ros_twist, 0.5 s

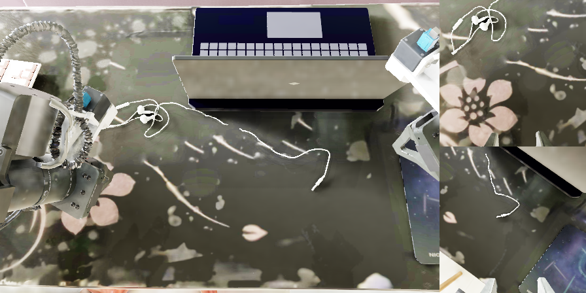R 228 -229 236, 37 27 -89, 58 -82 -1, 33. L 222 175 154, 45 -24 -86, -47 -88 0, 31. Camera -13 -15 691, 45 3 -89, 1 -100 -3

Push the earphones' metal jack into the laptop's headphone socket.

right_twist: {linear: {x: 0.000, y: 0.000, z: 0.000}, angular: {x: 0.00, y: 0.00, z: 0.00}}
right_gripper: {position: 0.033}
left_twist: {linear: {x: 0.001, y: 0.006, z: -0.005}, angular: {x: 0.00, y: -0.01, z: 0.03}}
left_gripper: {position: 0.031}
